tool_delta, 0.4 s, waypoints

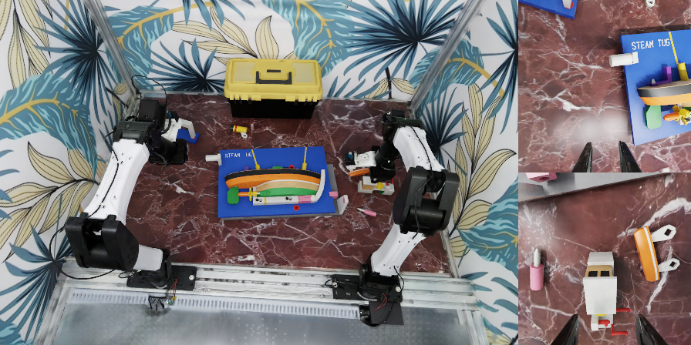R 380 883 500, 0 100 1, 12 -1 99, 46. L -223 776 493, 23 92 33, 97 -21 -10, 22. Camera 979, 1 87 50, 100 -1 0

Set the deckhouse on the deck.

R497494515501497499501 L516504485498509496499
